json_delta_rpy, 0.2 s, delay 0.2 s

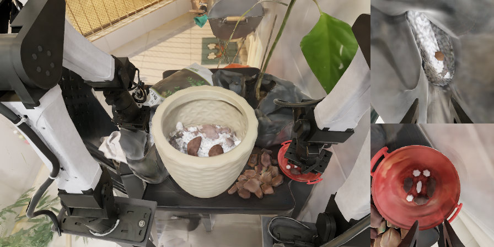R 258 -266 86, 20 -26 -94, -49 -86 14, 30. L 281 238 164, 12 -9 -99, -8 -99 8, 36. Camera -112 -13 707, 61 16 -77, 16 -98 -8

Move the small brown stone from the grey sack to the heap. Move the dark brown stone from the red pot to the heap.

{"right": {"position": {"x": 2.6, "y": -2.3, "z": -4.4}, "rotation": {"roll": 0.3, "pitch": -0.1, "yaw": 0.3}, "grip": 0.32}, "left": {"position": {"x": 3.0, "y": -2.2, "z": -4.1}}}
